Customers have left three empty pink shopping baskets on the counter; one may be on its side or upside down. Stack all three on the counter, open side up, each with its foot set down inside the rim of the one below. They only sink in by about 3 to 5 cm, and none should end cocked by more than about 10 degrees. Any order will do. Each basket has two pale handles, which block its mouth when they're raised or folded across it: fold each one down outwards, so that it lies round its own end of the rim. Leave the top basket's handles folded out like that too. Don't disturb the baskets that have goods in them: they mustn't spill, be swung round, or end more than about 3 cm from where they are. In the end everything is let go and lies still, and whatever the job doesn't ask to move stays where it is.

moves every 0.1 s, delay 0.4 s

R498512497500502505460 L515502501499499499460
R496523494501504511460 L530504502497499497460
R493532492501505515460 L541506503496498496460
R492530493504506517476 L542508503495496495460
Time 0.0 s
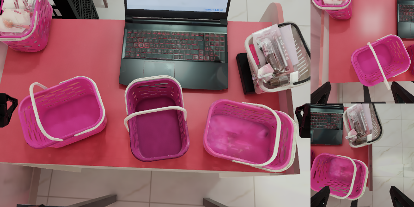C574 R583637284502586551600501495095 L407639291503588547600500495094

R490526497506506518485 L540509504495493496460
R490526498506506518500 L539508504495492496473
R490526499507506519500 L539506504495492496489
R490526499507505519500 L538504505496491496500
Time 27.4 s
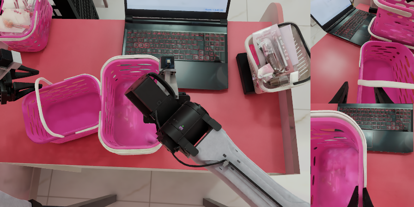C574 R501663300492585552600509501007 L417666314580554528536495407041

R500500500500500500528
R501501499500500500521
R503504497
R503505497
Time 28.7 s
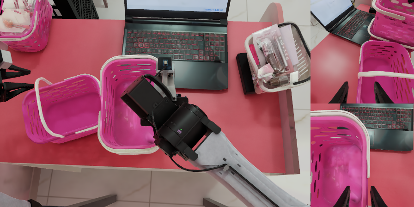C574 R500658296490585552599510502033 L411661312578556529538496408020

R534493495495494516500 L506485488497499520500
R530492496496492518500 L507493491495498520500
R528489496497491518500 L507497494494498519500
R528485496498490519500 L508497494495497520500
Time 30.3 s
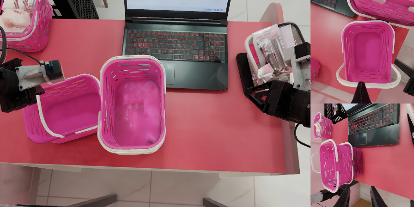C574 R549641294444571543577563497033 L430651299517597515526511404000

R497498499 L473525505493497506500
R498499499 L463517503496498505500
L459513501497500504500
L458515497496502503500
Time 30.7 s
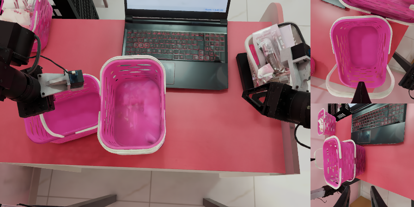C574 R547640293441569541576565500033 L432658296505600507527506404000

L459515496498503503500
L461513495500503503500
L463510496502504502500
L467510498503504502500
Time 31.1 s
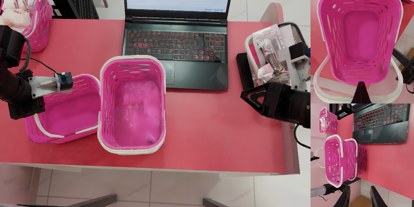C574 R546640293440569540576565501033 L420663294503600500532499405000

L469512500504504502500
L476519501503504502500
L480524503504504503500
L485529506504504503500
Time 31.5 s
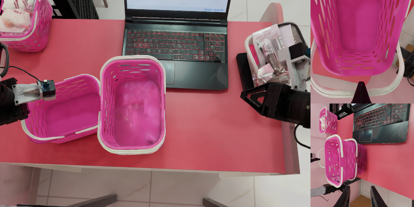C574 R546640293440569540576565501033 L408667290503600497533496406000

L487530508505503503500
L489522511505502503500
L490513512506501503500
L492490513506501501500
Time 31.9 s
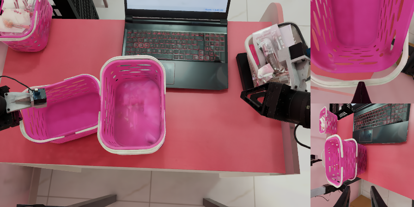C574 R546640293440569540576565501033 L403675287503600495531494405000

L493475513505501500500
L493469512504501499500
L502474517504501492540
L511487518501501484540
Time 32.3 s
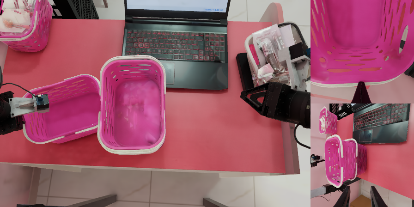C574 R546640293440569540576565501033 L402679287503600497530496405000

L517497523501501478528
L521501527502501475500
L523502529504501474500
L524502531506501474500
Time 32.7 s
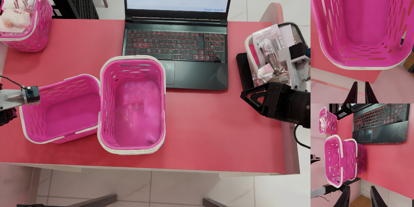C574 R547640293440569540576565500033 L401669292506600504530502405038

L524504532507500473500
L523505534507500473500
L521506535508500474500
L518506534509500477500
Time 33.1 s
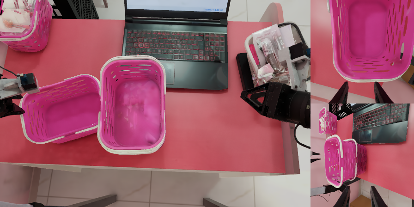C574 R547640293440569540576565500033 L406670299529596506531496405041

L516504531509500480500
L511502524507500486500
L508503521506500488500
L506504519505500489500
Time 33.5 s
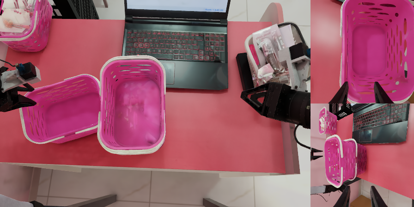C574 R547640293440569540576565500033 L412672305550586509530492405041

L506505519505500490500
L505506518504500490500
L505506517504500490500
L505507517504500490500
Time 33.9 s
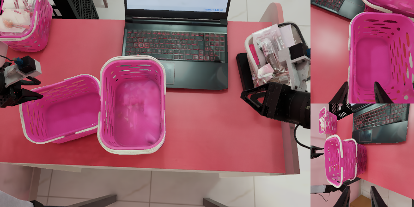C574 R547640293440569540576565500033 L416673309559579513530493405041

L504506516504500491500
L502506513503500493500
L501505511503500495500
L500505509502500496500
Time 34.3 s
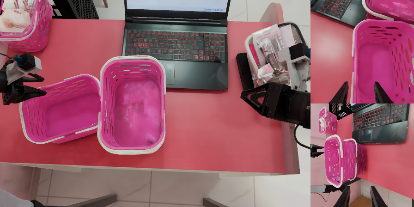C574 R547640293440569540576565500033 L417673312565575515530493405041

L499505508502500497500
L499505507501500497500
L499506507501500497500
L499505506
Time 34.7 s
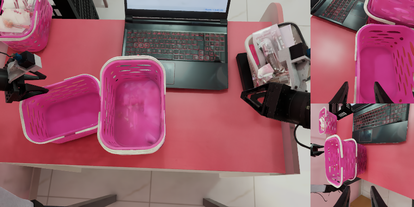C574 R547640293440569540576565500033 L418673314567572516530494405041

L499502505
L500499503
L500498502
L500498502
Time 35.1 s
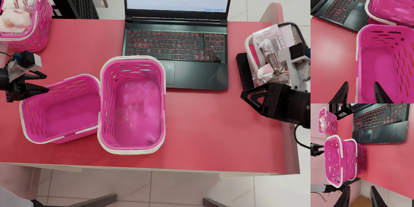C574 R547640293440569540576565500033 L418675315569571516530493405041

hold
hold
hold
hold
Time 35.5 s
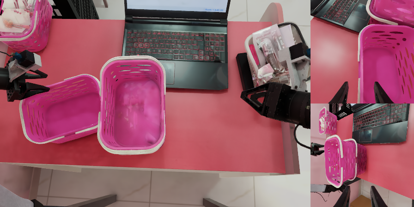C574 R547640293440569540576565500033 L418675315569570517529493405041

hold
L510512501
L519523504
L518523503
L523523504
L523522507
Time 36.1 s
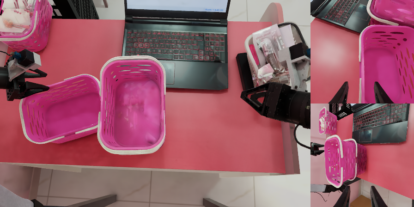C574 R547640293440569540576565500033 L418675316569570518530495405041

L518517505
L512509504
L504502504
L502501501
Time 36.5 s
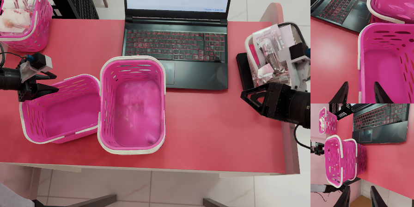C574 R547640293440569540576565500033 L424683317569570516529493404041

L502501498500499500460
L502501497499499500460
L502500497499499500480
L501500498500500501493
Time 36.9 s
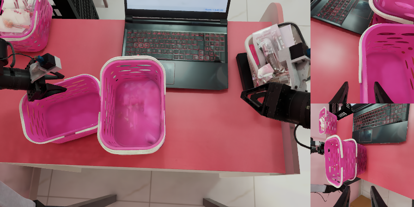C574 R547640293440569540576565500033 L426685318569570517529495404041

L501501498500500501493
L501500498500500501493
L496488505504500502493
L492477512507500503493
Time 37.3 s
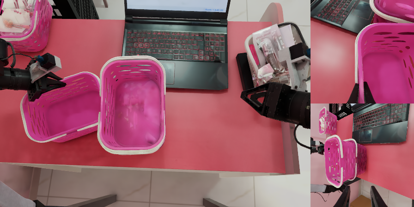C574 R547640293440569540576565500033 L427685318570570517530494405008

L487462519512500505493
L483449526516499506493
L483437526518499507493
L482429523519498507493
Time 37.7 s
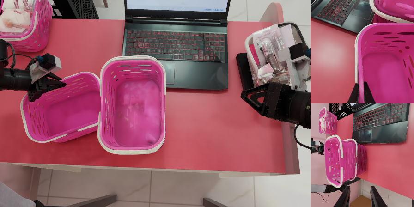C574 R547640293440569540576565500033 L426685319569570518530495405008

L485421518519496508493
L488416513519495508493
L495413506517492508493
L500412502515489507493
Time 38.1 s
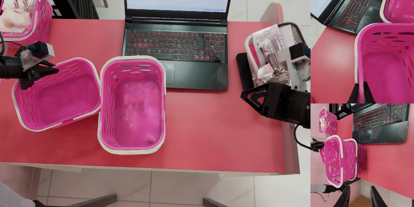C574 R547640293440569540576565500033 L423671328564571530530512405008

L508414496512486505493
L516416491510484503493
L523421486508480499493
L526424482506476496493
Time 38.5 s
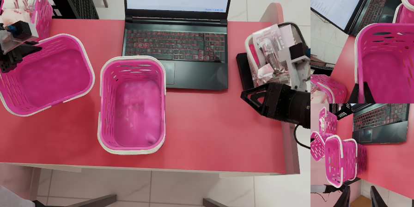C574 R547640293440569540576565500033 L420648333556569546534531411008

L526432479504473492493
L524435480504472489493
L520445480502471486493
L518450482502471484493
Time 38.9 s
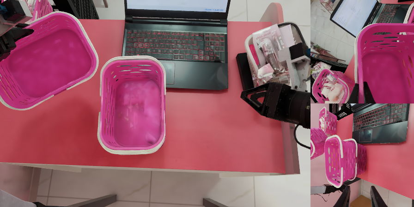C574 R547640293440569540576565500033 L428627330548567557545537419008

L516456483502471482493
L515458483502472481493
L513460483502472480493
L512463484502473479493
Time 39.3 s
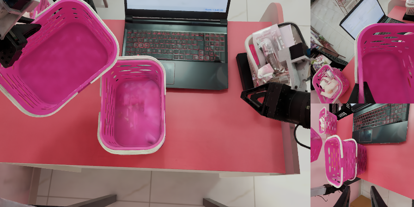C574 R547640293440569540576565500033 L440614323541564565565529430008

L511467484502473478493
L510470485502474478493
L510476485501474478493
L510479488501474478493
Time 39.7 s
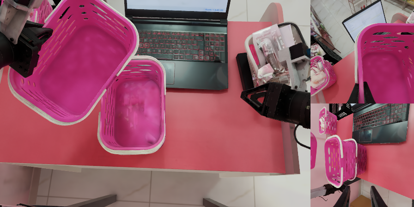C574 R547640293440569540576565500033 L448610316536563569582514445008

L510487489499474479493
L510491489499473479493
L507500490498474483493
L503506491497476486493
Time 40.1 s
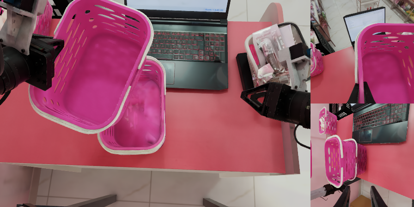C574 R547640293440569540576565500033 L455609308532564570592496462008

L500503496499478489493
L495502499501482493493
L493499501502487496493
L492498501503490497493
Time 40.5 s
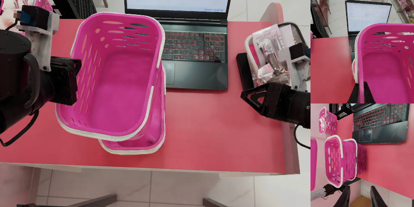C574 R547640293440569540576565500033 L461617301526570566596482481008

L493494502504492498493
L494491502505494498493
L495489503506495498493
L495488504506495499493
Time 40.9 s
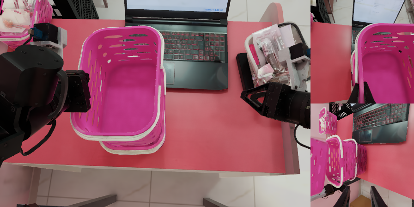C574 R547640293440569540576565500033 L461625299519576563598480494008

L495488504506495499493
L496488504506496499493
L496490505506496499493
L496489505506496499493
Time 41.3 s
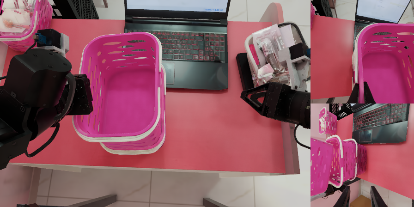C574 R547640293440569540576565500033 L461629297517578560598481498008

L496486506507496499493
L496482507508497498493
L497482507509497498493
L497482508509497498493
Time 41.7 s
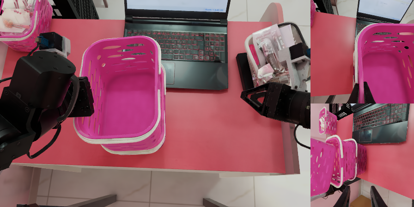C574 R547640293440569540576565500033 L460631296515580558598482499008

L497481508509497498493
L498482507508497497493
L499484506507498497493
L500487505506499497493
